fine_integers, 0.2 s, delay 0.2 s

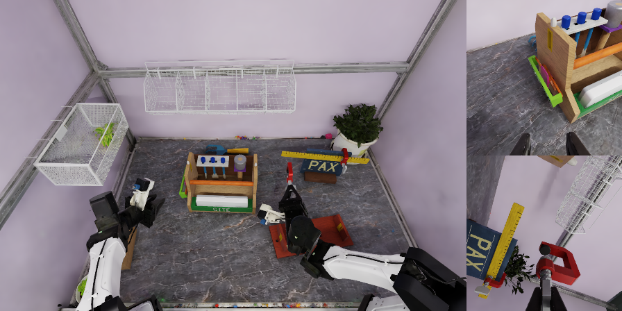R 345 -115 203, 100 -5 -2, 4 44 90, 5. L 332 328 167, 78 -42 -47, -48 -88 0, 29. Camera -60 60 872, 64 1 -77, 0 -100 -2
34502,-11541,20346,9148,13784,8228,545,33220,32762,16672,24205,-6154,14588,2899

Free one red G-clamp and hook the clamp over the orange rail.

31206,-6914,21859,9450,13760,8167,0,33216,32748,16675,24203,-6154,14587,2900
